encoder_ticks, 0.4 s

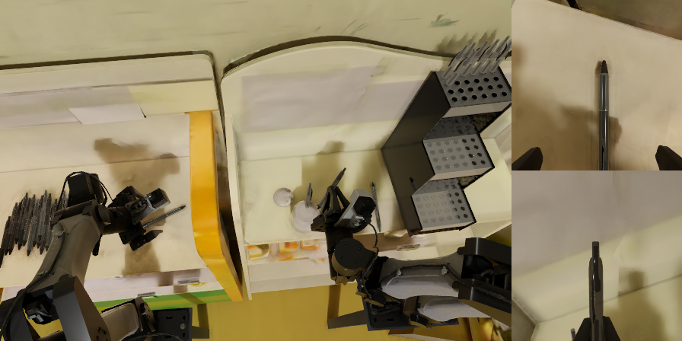R joints 64 81 12 63 67 25, 251 -141 150, 100 -5 -5, -7 -94 -34, 10. L joints 16 76 39 -37 30 80, 257 302 53, 34 -41 -85, -89 -42 -16, 91. Camera -37 50 876, 44 -2 -90, -7 -100 -1
2778,2970,2188,2769,2809,2335,10,2230,2917,2493,1623,2388,2954,91

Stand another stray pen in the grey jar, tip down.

2794,3106,2239,2796,2829,2328,0,2230,2917,2493,1623,2388,2954,92
